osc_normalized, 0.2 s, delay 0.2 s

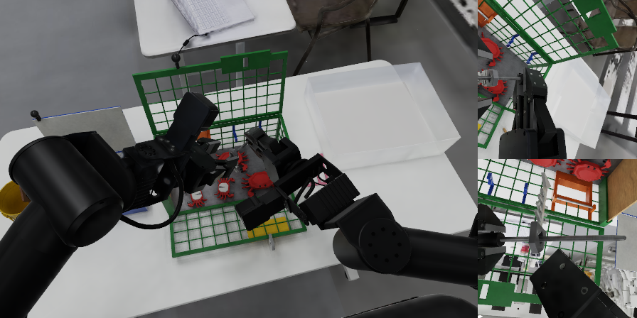R 509 -60 248, 88 31 -36, 31 19 93, 15. L 468 14 282, 38 -65 -66, -86 -51 0, 42. Camera 153 62 863, 46 -11 -88, -24 -97 0

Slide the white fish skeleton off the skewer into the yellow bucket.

[0.000, 0.000, 0.000, 0.000, 0.000, 0.000, 1.00, 0.028, -0.031, -0.033, 0.000, -0.001, 0.002, 0.22]
